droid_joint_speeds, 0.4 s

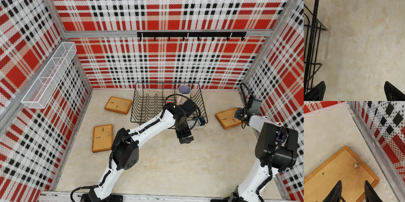R joints -18 114 72 -3 4 4, 492 -478 78, 65 -29 -70, -41 -91 0, 36. L joints -49 129 123 -66 11 28, 310 -102 139, 6 -35 -93, -98 -19 1, 93. Camera -91 42 887, 64 4 -77, 4 -100 -2

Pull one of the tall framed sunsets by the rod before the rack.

[-0.03, 0.22, 0.15, 0.07, -0.02, -0.02, 0.62, 0.08, 0.21, 0.02, -0.03, 0.33, 0.47, 0.00]
